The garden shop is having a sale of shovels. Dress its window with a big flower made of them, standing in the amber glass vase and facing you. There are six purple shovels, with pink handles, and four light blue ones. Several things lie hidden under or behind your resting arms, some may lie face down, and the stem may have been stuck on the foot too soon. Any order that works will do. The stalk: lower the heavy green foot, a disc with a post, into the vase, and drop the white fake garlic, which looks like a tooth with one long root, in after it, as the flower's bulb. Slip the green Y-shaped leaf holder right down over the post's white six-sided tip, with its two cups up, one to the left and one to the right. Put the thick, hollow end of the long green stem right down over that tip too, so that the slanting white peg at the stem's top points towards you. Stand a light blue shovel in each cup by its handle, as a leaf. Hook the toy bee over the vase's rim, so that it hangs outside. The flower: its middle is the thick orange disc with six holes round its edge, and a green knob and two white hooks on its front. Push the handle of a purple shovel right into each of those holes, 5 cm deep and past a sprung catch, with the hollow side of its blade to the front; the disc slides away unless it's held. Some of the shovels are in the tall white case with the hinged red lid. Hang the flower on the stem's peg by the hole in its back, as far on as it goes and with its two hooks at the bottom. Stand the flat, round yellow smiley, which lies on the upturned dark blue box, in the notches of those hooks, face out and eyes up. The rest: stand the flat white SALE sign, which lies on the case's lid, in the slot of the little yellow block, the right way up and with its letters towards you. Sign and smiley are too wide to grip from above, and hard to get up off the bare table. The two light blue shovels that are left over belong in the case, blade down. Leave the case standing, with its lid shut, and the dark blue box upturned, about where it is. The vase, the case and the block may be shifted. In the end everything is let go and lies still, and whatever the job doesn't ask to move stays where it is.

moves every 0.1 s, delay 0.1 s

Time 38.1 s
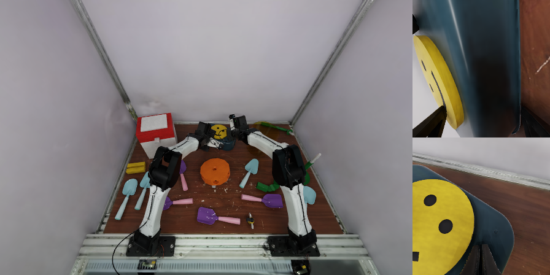C550 R537680410485573567596494528002 L509688405537570561467572439093

R502517493496500498500
R503517493495500498500 L500502500
R502518493495500498500
R503518493495500498500 L498502493
R502518493495500498500 L495502487
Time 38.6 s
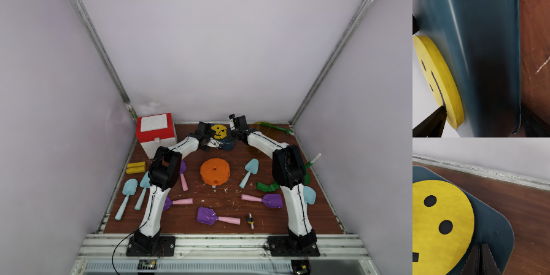C550 R537680410485572567596494528002 L509688405537570561467572439093

R502519493495500498500 L493503482
R503519493495500498500 L493502480
R503520493495500498500 L494502481
R503520493495500498500 L496502485
R503520493495500498500 L496502486
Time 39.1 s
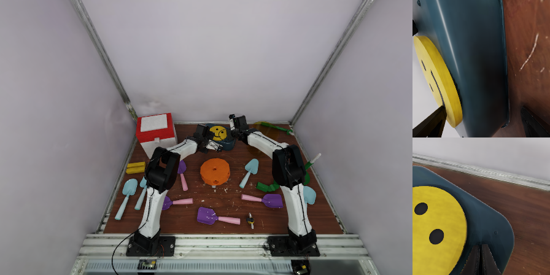C550 R537680410484572568596494528002 L507688401537569562467573440093

R503521492495500498500 L496502486
R503521492495500498500 L496503484
R503522492494500498500 L496503483
R503522491494500498500 L496503484
R503522491494500498500 L498503487
